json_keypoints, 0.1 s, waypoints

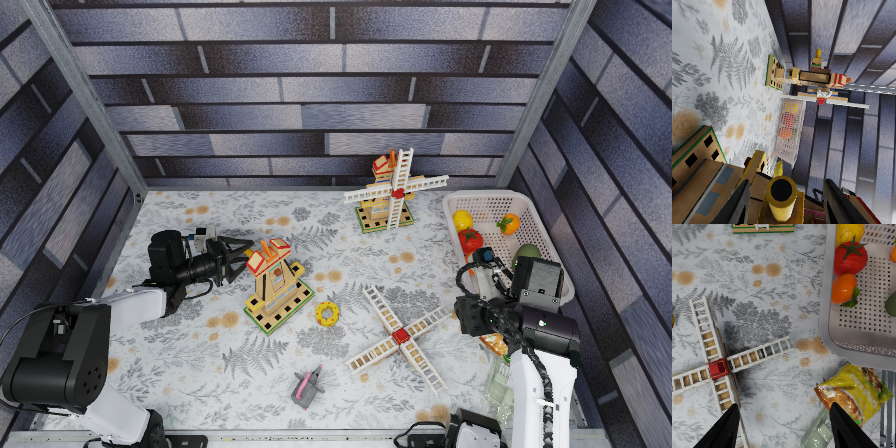R 220 -328 211, 59 9 -80, 16 -99 2, 61. L 393 149 147, 54 -80 -25, 18 -18 97, 51. Camera -120 -59 874, 64 0 -77, 0 -100 0
{"right": {"points": [148.6, -338.1, 307.0, 213.1, -287.7, 210.3, 226.5, -367.9, 211.7]}, "left": {"points": [327.7, 245.5, 177.2, 399.5, 143.1, 181.2, 386.6, 155.8, 112.7]}}

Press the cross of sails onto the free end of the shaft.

{"right": {"points": [149.0, -338.9, 301.9, 209.1, -286.6, 203.7, 222.8, -365.3, 202.7]}, "left": {"points": [327.5, 246.4, 175.9, 399.5, 144.3, 179.2, 385.8, 156.3, 111.7]}}
